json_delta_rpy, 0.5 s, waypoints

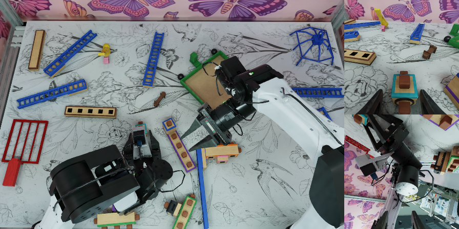R 231 -37 180, -39 76 -52, -71 -61 -35, 31. L 305 97 19, 95 15 -26, 15 -99 -1, 54. Camera 3 2 866, 40 0 -92, 0 -100 0

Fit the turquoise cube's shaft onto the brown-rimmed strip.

{"right": {"position": {"x": -0.2, "y": -0.1, "z": -0.3}, "rotation": {"roll": 0.0, "pitch": 0.1, "yaw": -0.1}, "grip": 0.35}, "left": {"position": {"x": 4.5, "y": -3.6, "z": 0.0}, "rotation": {"roll": -0.4, "pitch": -0.3, "yaw": -0.3}, "grip": 0.60}}
